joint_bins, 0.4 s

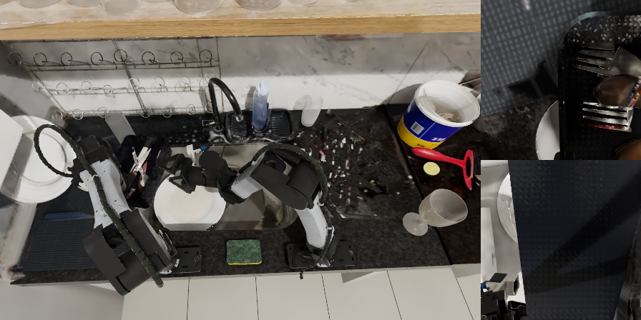R joints 56 117 50 56 -19 88, 245 232 125, 25 95 -17, -6 -16 -98, 93. L joints 32 67 50 -65 -9 -43, 160 359 123, 4 20 -98, 97 -25 -1, 3. Camera -163 16 872, 51 -2 -86, -4 -100 0

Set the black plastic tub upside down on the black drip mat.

129 135 136 126 129 128 255 128 128 128 128 128 128 0
